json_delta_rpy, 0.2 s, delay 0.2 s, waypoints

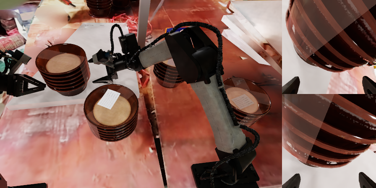R 425 96 72, -4 96 -28, 89 16 43, 88. L 345 274 83, 10 -93 -36, -70 -33 64, 94. Camera -88 -3 554, 61 -13 -78, -13 -99 7

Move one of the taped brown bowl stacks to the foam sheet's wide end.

{"right": {"position": {"x": 1.1, "y": -22.5, "z": -2.6}, "rotation": {"roll": -8.9, "pitch": 4.7, "yaw": -10.8}, "grip": 0.87}, "left": {"position": {"x": -2.4, "y": 2.5, "z": 19.4}, "rotation": {"roll": 9.2, "pitch": -4.0, "yaw": 9.2}}}
